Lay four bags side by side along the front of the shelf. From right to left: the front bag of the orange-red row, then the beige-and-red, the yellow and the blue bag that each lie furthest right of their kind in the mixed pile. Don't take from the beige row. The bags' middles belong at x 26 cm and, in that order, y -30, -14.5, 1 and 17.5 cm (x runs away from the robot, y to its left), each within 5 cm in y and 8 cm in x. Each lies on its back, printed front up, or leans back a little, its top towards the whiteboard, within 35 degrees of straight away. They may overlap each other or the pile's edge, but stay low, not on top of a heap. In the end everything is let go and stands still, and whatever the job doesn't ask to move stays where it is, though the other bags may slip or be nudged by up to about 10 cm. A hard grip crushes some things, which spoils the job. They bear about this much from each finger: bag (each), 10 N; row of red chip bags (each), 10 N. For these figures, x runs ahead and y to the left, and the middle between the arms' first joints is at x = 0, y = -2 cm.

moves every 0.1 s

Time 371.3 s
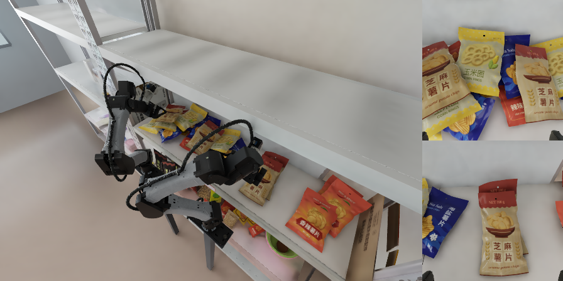C546 R537641351555555563575500434093 L430641441553555564577499437093

R492506511498496497460
R483513522496492493460
R479515527495490491472
R484512524495495488492
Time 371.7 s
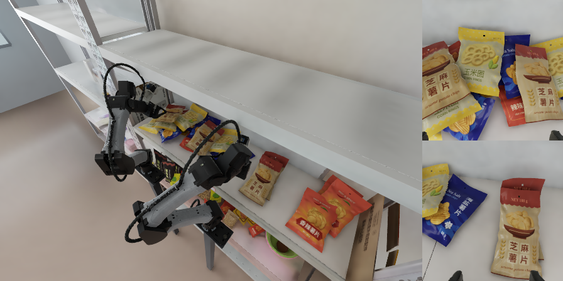C546 R528646360545557569586493449049 L430641441553555564577499437093

R493509521496499487495
R496509521497501487500
R499508520498503487500
R498507523499503486500
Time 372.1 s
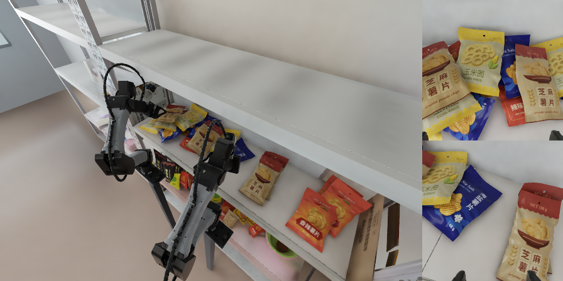C546 R520653368541558571591480463046 L430641441553555564577499437093

R496505524500502487500
R495507527500501487500
R494508529499500487500
R492508529500498488500
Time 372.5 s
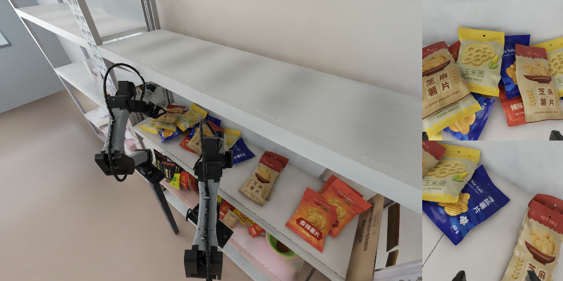C546 R515658377542557571591467473046 L430641441553555564577499437093

R487508529500496488500
R484508530500495488500
R482507529500494489500
R480509528500493488500
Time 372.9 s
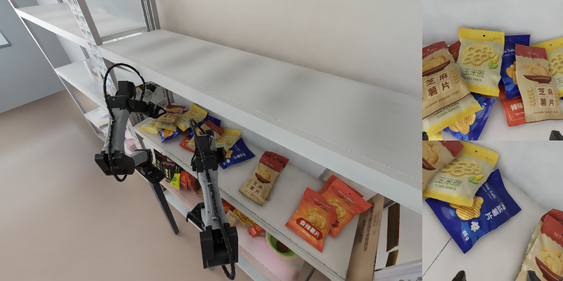C546 R508664385540557571589457484046 L430641441553555564577499437093

R478510527499492488500
R477509525500492488500
R475509525499492488500
R473510524499491488500
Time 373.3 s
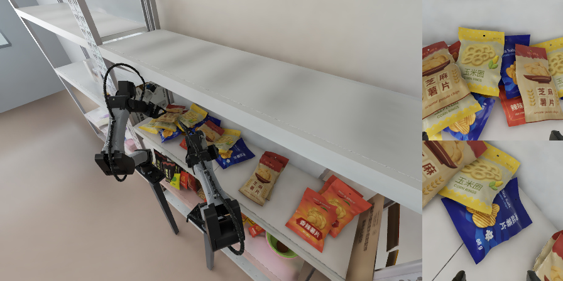C546 R499671393538558572584446499046 L430641441553555564577499437093

R473511523499491489500
R472510522499491489500
R471512522499490489500
R471512522499490489500
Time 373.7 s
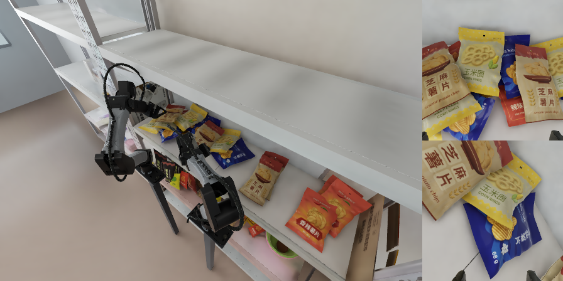C546 R489678399535559573577438513046 L430641441553555564577499437093

R470511523499490489500
R469509523499490490500
R470506523500490490500
R478497520502493494500
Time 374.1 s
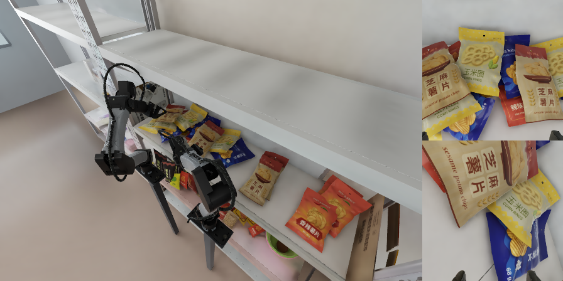C546 R480686404533561572568432527046 L430641441553555564577499437093

R481493519504494495500
R482493518504495496500
R481495517503495495500
R483496515502496496500
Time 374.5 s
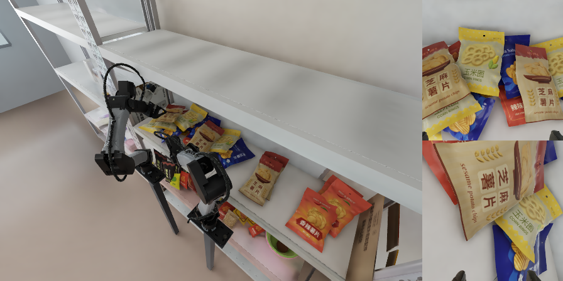C546 R475688407531561573563429532046 L430641441553555564577499437093

R486494513502497497500
R488493512503497497500
R489494511503497497500
R489495511502497497500
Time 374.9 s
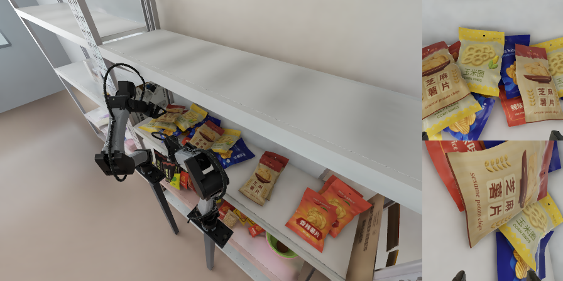C546 R472689409530561573560428535046 L430641441553555564577499437093

R489495511502498497500
R489493510503498498500
R492492508503499499500
R494492507503499499500
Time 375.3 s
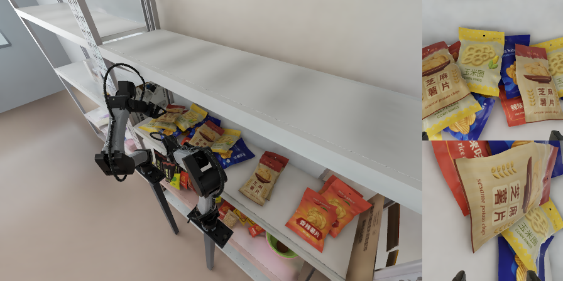C546 R470690410529561573558427537046 L430641441553555564577499437093

R496491507503500499500
R496492506503500500500
R496492506503500500500
R496492506503500500500
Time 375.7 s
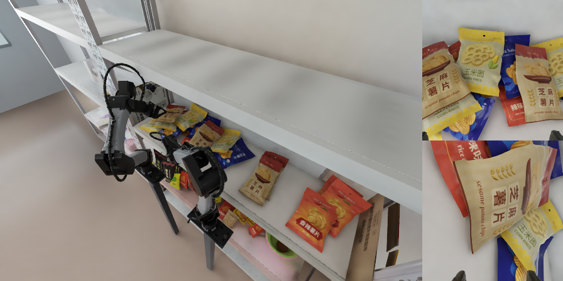C546 R470689411529561574557427537046 L430641441553555564577499437093

R497493505503500500500
R498495503
R499498501
hold
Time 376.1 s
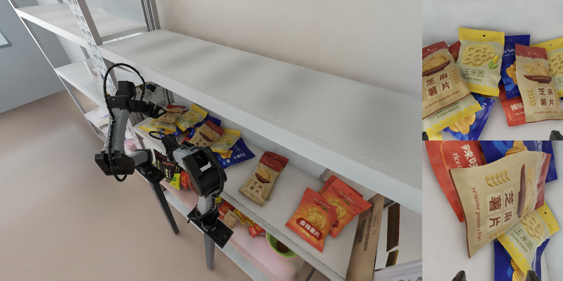C546 R469688412529559575557426536046 L430641441553555564577499437093

hold
hold
hold
R503514504504499494500
R506528508508498489500
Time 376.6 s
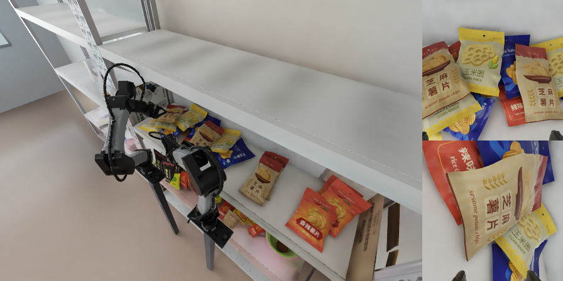C546 R469688413530556577556424534046 L430641441553555564577499437093

R507531507507498489500
R509534507509497486500
R507527512514496487500
R506520511513497490500
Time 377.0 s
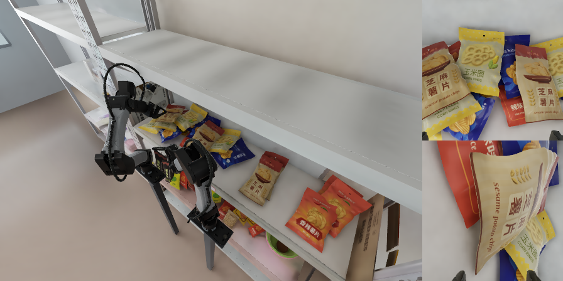C546 R472703414535548581541415532046 L430641441553555564577499437093

R508518514512498490500
R508509519514498492500
R508506515512499495500
R513503514508500496500
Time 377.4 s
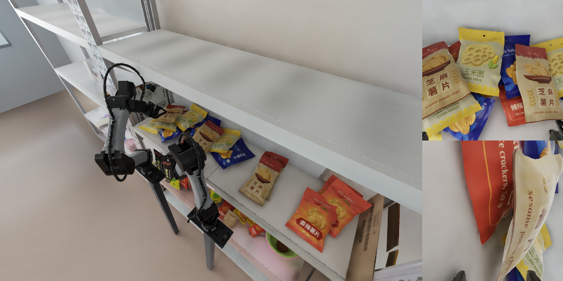C546 R472709419536537585532409526046 L430641441553555564577499437093

R512495516507500499500
R512497517504500499500
R507499512
R504499511
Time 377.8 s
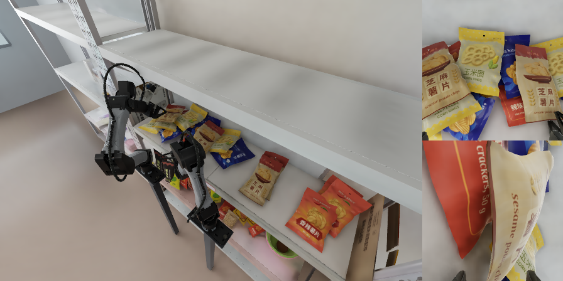C546 R475708423539532586530407521046 L430641441553555564577499437093

R503500509501497501500
R505503510
R505504510
R504504510
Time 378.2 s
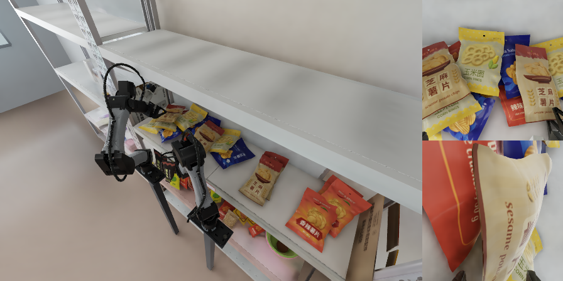C546 R477708426538531587530407520046 L430641441553555564577499437093

R503502510
R503503507
R502504504
R502504502
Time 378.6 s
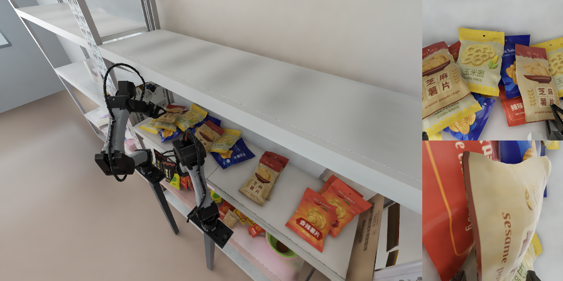C546 R477708428538531587530407520046 L430641441553555564577499437093

R501504501
R501503501
R502503501
R502503500
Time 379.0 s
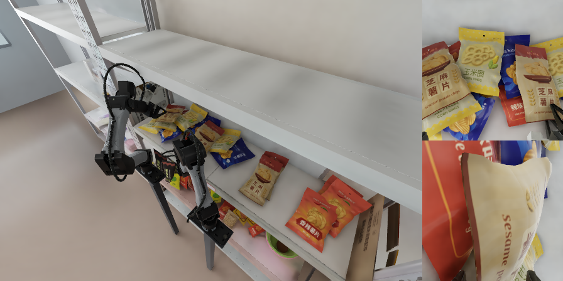C546 R477708429537532587531407521046 L430641441553555564577499437093

R501503500
R500503499
R500502498
R501501498
